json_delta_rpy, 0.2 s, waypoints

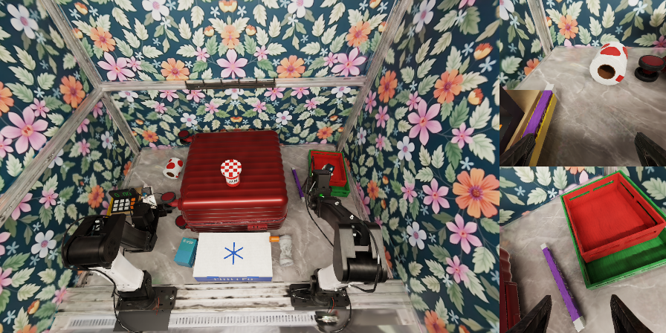R 404 -353 114, 76 -20 -61, -42 -87 -24, 59. L 371 348 79, 93 20 -31, 19 -98 -7, 94. Camera -135 -72 897, 64 0 -77, -2 -100 -2

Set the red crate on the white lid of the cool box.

{"right": {"position": {"x": 37.9, "y": -40.7, "z": -9.5}, "rotation": {"roll": 6.0, "pitch": 13.3, "yaw": -21.7}, "grip": 0.53}}
